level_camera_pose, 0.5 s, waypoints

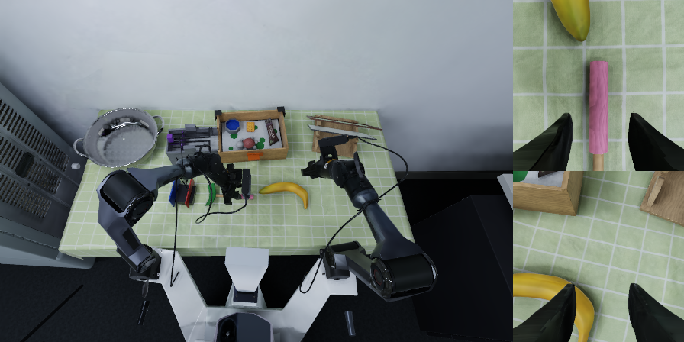R 212 769 420, -11 85 52, 97 -1 22, 35. L -46 878 373, 37 93 -1, -3 -1 -100, 39. Camera 938, 2 89 46, 100 -2 0
R553692355489585552597499522035 L489719343537593499497499400039

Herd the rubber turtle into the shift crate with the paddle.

R553692355489585552597499523036 L488729344537593498497499400039
